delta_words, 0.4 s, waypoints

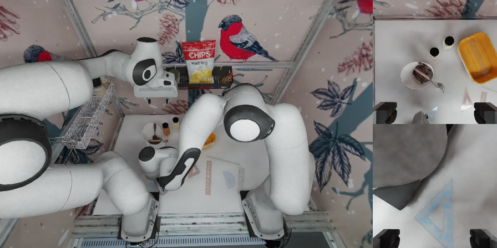R -165 833 317, 0 100 0, -54 0 84, 71. L -142 500 580, -1 100 0, 100 1 1, 78. Camera 894, -1 76 65, 100 1 0

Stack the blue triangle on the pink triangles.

R right 2 down 51 near 1 tipaway 0 open 1 L right 0 tipaway 0 open 1
